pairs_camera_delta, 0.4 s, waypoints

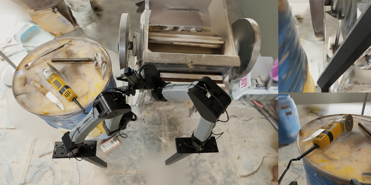R -106 -44 816, -98 -1 17, 10 -87 48, 59. L -97 53 1026, 1 -71 71, 100 4 4, 6. Camera 880, 2 -48 -88

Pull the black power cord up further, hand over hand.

R: position x=+4 y=+4 z=+13 rotation rx=-1.0 ry=+1.9 rz=+0.4 grip=+4 | L: position x=+0 y=-7 z=-7 rotation rx=+1.4 ry=+0.0 rz=-1.6 grip=-6
